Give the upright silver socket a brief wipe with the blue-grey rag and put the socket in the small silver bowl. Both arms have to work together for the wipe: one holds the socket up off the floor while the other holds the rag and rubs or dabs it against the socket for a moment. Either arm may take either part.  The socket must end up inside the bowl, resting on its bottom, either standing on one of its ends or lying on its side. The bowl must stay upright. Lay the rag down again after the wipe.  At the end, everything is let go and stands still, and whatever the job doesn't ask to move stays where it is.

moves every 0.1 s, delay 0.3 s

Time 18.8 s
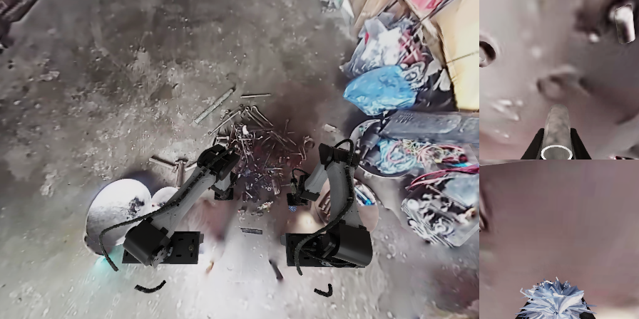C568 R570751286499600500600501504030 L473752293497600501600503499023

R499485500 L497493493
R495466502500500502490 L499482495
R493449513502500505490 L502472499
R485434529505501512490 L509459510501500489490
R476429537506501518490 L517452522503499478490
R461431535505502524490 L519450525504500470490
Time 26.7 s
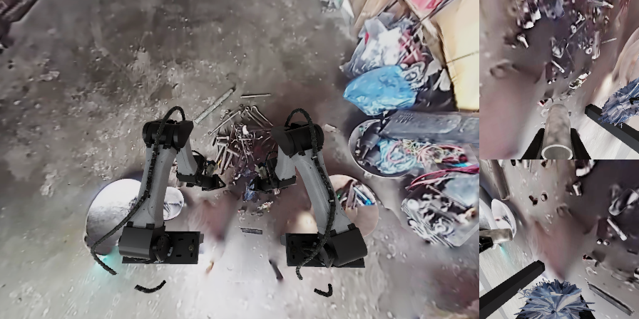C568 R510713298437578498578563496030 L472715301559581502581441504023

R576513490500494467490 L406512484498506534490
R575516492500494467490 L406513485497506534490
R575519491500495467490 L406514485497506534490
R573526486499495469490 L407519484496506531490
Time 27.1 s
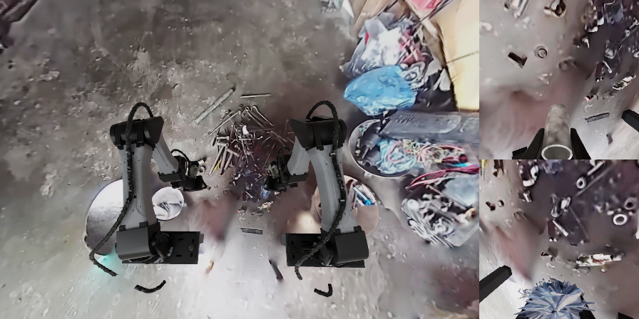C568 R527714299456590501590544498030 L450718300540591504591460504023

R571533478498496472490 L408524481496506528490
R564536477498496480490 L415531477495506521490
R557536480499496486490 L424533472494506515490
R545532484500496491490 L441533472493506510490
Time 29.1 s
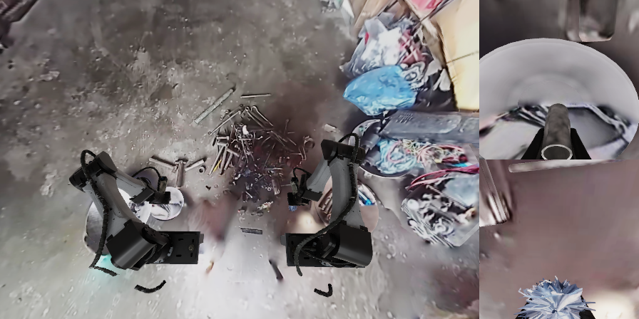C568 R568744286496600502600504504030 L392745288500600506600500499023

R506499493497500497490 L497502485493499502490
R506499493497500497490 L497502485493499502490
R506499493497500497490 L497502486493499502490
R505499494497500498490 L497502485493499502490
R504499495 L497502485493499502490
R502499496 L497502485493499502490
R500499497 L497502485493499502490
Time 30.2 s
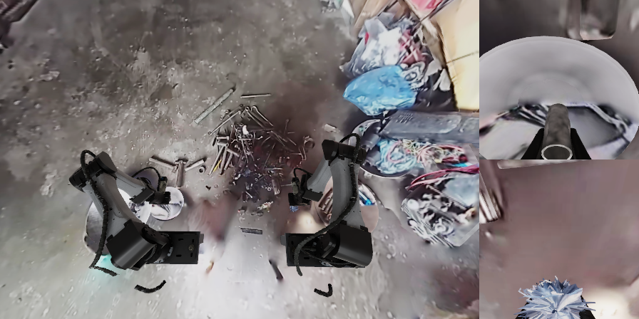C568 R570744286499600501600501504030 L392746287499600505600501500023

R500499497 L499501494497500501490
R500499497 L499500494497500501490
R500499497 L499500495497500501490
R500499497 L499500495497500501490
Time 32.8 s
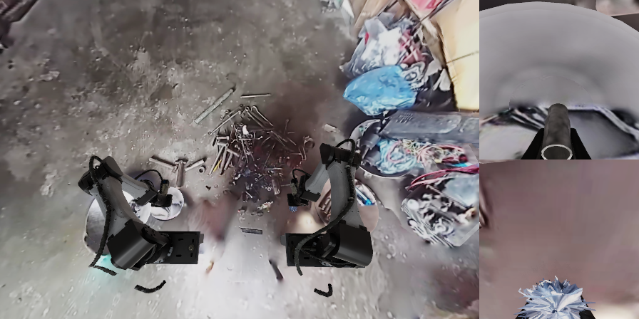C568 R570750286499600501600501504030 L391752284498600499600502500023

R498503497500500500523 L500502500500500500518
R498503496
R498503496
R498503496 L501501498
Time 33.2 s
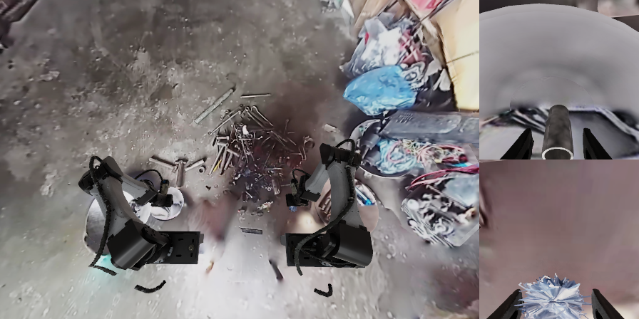C568 R570750286499600500600501504063 L391752284498600499600502500046

R498496496 L501493498
R498488496 L501486498
R498471497 L499468500
R501456506 L493452507
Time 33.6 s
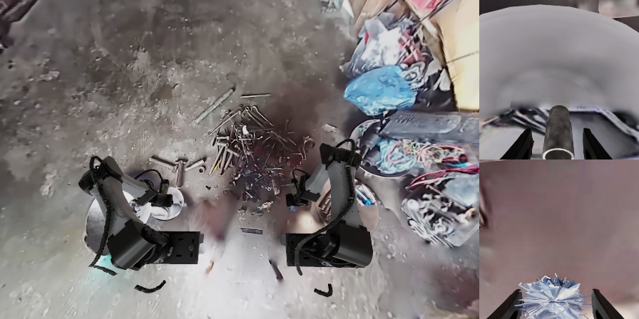C568 R570750286499600500600501504063 L391752284498600499600502500047

R506443521505500498500 L482439517505500505500
R508440528507500498500 L476434523506500506500
R507446524506500498500 L478441521506500506500
R505454516504500499500 L483450516505500505500
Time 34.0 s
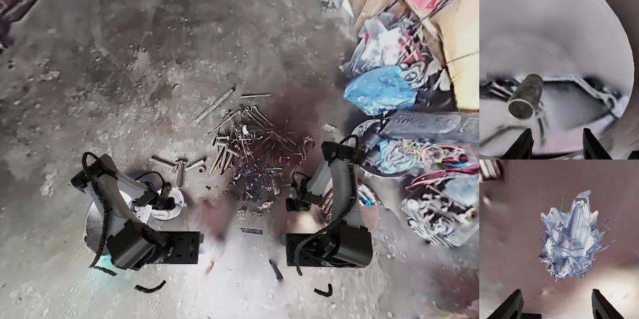C568 R568741278497600494600503504063 L397744279503600494600497500047

R503473510 L489470510503500503500
R501486507 L493484506502500502500
R501495506 L494493506
R501497505 L493494506
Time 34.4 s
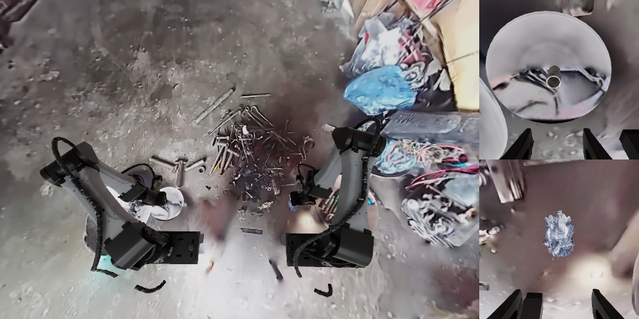C568 R570725284499600498600501504063 L393727283499600498600501500047

R501497506 L493494507502500502500
R501497506 L493494506
R501497506 L493494506
R501497506 L493494506
R501497506 L493494506
R501497506 L493494506
R501497506 L493494507502500502500
R501498505 L493494506502500502500
R500499503 L492494507502500502500
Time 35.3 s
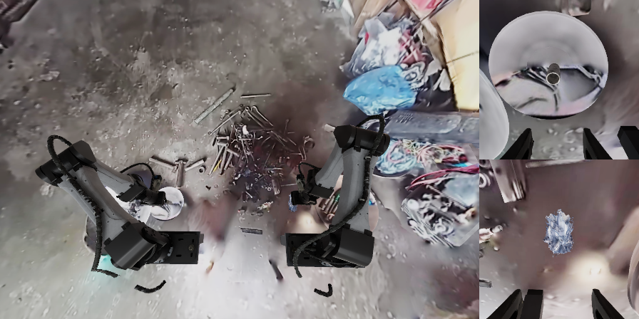C568 R570723284499600498600501504063 L393726283499600498600501500047

L492494507502500502500
L492494507502500502500
L492494507502500502500
L492494507502500502500
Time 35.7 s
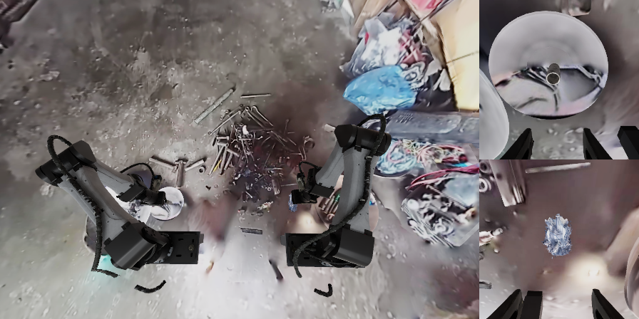C568 R570723285499600499600501504063 L393725283499600498600501500047

L492494507502500502500
L493494507502500502500
L493494507502500502500
L493494506
L494496505
L495496504
L495496504
L495496504
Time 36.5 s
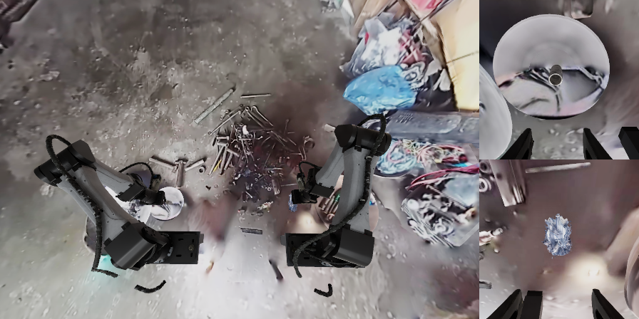C568 R570722285499600499600501504063 L392725283499600498600501500047

done
